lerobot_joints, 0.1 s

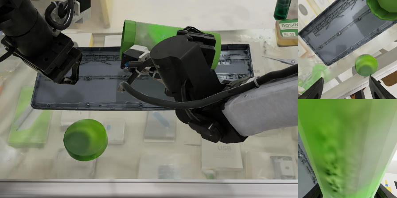R joints 48 110 56 24 41 -57, 401 -33 101, 92 5 -38, 38 -20 90, 72. L joints -19 98 84 -66 3 17, 333 189 139, 17 -11 -98, -58 -81 -1, 72. Camera -110 -21 694, 56 7 -82, 3 -100 -7
{"right_j1.pos": 47.9, "right_j2.pos": 109.7, "right_j3.pos": 55.6, "right_j4.pos": 23.7, "right_j5.pos": 41.4, "right_j6.pos": -56.6, "right_grip.pos": 79, "left_j1.pos": -18.6, "left_j2.pos": 98.0, "left_j3.pos": 84.4, "left_j4.pos": -65.6, "left_j5.pos": 3.5, "left_j6.pos": 16.7, "left_grip.pos": 78}

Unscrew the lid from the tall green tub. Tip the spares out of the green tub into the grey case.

{"right_j1.pos": 48.1, "right_j2.pos": 113.2, "right_j3.pos": 58.6, "right_j4.pos": 22.3, "right_j5.pos": 43.9, "right_j6.pos": -57.9, "right_grip.pos": 67, "left_j1.pos": -17.6, "left_j2.pos": 98.8, "left_j3.pos": 87.8, "left_j4.pos": -66.7, "left_j5.pos": 5.7, "left_j6.pos": 20.2, "left_grip.pos": 77}
